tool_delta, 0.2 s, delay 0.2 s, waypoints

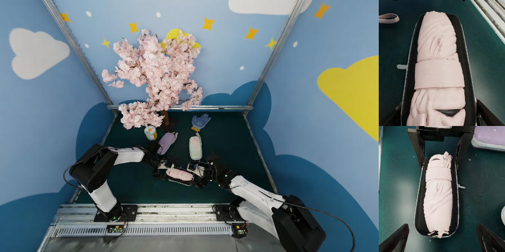R 33 727 228, -74 65 19, 25 0 97, 89. L -108 776 259, 72 64 -26, -31 -3 -95, 80. Camera 803, 1 78 63, 100 -2 0

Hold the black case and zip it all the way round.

R477491522498499503501 L494497500502497498459
